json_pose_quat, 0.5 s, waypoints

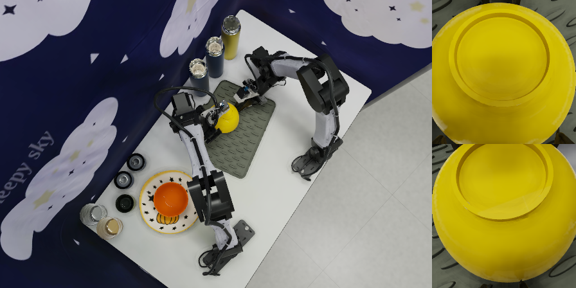R 325 -149 19, 9 84 -53, 99 -14 -6, 19. L 346 -30 51, -12 -47 -87, -99 16 5, 75. Camera 148 144 1180, 12 -11 -99, -70 -71 0
{"right": {"position": [0.325, -0.149, 0.019], "rotation": [0.337, -0.670, -0.562, -0.348], "gripper": 0.019}, "left": {"position": [0.346, -0.030, 0.051], "rotation": [0.208, 0.633, -0.732, 0.143], "gripper": 0.075}}

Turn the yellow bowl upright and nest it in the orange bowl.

{"right": {"position": [0.334, -0.156, 0.024], "rotation": [0.352, -0.642, -0.562, -0.386], "gripper": 0.048}, "left": {"position": [0.327, -0.093, 0.099], "rotation": [0.167, 0.615, -0.761, 0.121], "gripper": 0.074}}
